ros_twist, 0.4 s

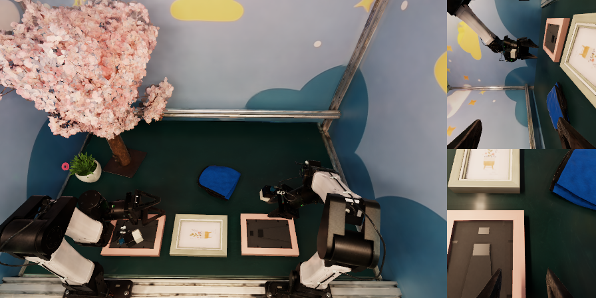R 252 -242 79, 4 65 -76, 100 -4 2, 48. L 218 132 155, 11 -99 0, -1 0 -100, 83. Camera -130 -75 868, 64 0 -77, 1 -100 0

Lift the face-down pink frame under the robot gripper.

right_twist: {linear: {x: 0.002, y: -0.003, z: -0.034}, angular: {x: 0.00, y: -0.01, z: 0.01}}
right_gripper: {position: 0.049}
left_twist: {linear: {x: 0.001, y: 0.000, z: 0.000}, angular: {x: 0.00, y: 0.00, z: 0.00}}
left_gripper: {position: 0.083}
